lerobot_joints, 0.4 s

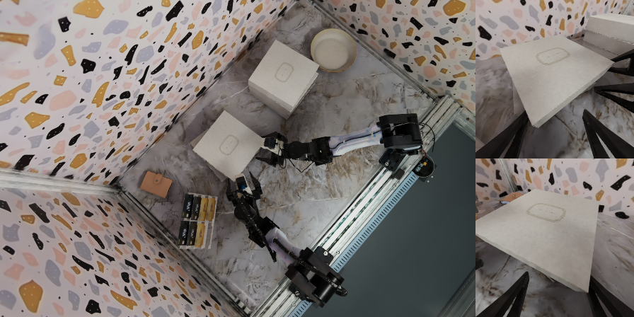R joints 45 123 69 25 16 9, 431 53 62, 80 38 -46, 44 -90 1, 79. L joints -3 103 39 34 29 13, 423 197 72, 73 -53 -43, -57 -82 5, 80. Camera 367 282 1164, 10 -13 -99, -79 -62 0
{"right_j1.pos": 44.9, "right_j2.pos": 123.1, "right_j3.pos": 68.6, "right_j4.pos": 25.0, "right_j5.pos": 16.4, "right_j6.pos": 8.8, "right_grip.pos": 84, "left_j1.pos": -2.7, "left_j2.pos": 102.7, "left_j3.pos": 38.6, "left_j4.pos": 34.2, "left_j5.pos": 28.9, "left_j6.pos": 12.7, "left_grip.pos": 85}

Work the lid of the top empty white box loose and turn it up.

{"right_j1.pos": 43.1, "right_j2.pos": 119.2, "right_j3.pos": 61.5, "right_j4.pos": 32.5, "right_j5.pos": 3.4, "right_j6.pos": 3.5, "right_grip.pos": 85, "left_j1.pos": -9.7, "left_j2.pos": 96.2, "left_j3.pos": 27.9, "left_j4.pos": 43.1, "left_j5.pos": 15.3, "left_j6.pos": 5.2, "left_grip.pos": 85}
